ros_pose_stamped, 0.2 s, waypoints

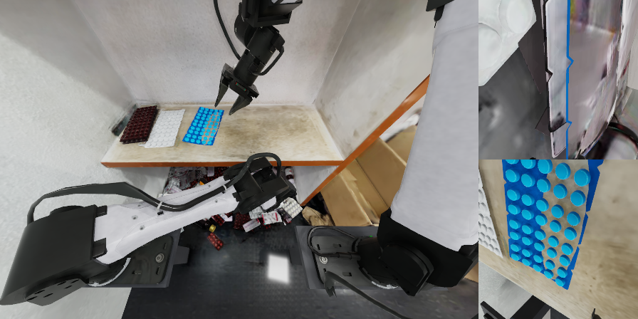R 357 47 455, -14 57 -81, 2 -82 -58, 43. L 330 -184 19, 76 -26 -59, 55 -22 80, 21. Camera 1 1 688, 58 1 -81, 0 -100 -1
right_pose: {position: {x: 0.3572, y: 0.0466, z: 0.4549}, orientation: {x: -0.951, y: -0.030, z: 0.066, w: 0.302}}
right_gripper: {position: 0.0428}
left_pose: {position: {x: 0.3298, y: -0.1838, z: 0.0186}, orientation: {x: 0.735, y: 0.507, z: 0.267, w: 0.363}}
left_gripper: {position: 0.0209}

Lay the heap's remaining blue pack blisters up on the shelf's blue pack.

right_pose: {position: {x: 0.3572, y: 0.0466, z: 0.4550}, orientation: {x: -0.951, y: -0.030, z: 0.066, w: 0.301}}
right_gripper: {position: 0.0425}
left_pose: {position: {x: 0.3368, y: -0.1876, z: 0.0206}, orientation: {x: 0.736, y: 0.505, z: 0.266, w: 0.363}}
left_gripper: {position: 0.0221}
